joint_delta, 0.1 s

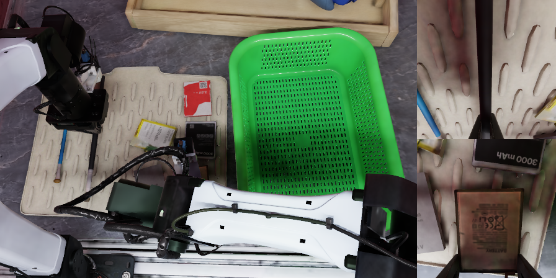R joints 78 120 88 -52 13 70, 127 97 29, 27 5 -96, 13 -99 -1, 60. L joints 0 100 63 -59 0 0, 274 302 38, -9 -1 -100, 1 -100 1, 10. Camera 7 11 705, 34 9 -94, 3 -100 -8

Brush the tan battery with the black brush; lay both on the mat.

R500507493495505504489 L498520493515492503490
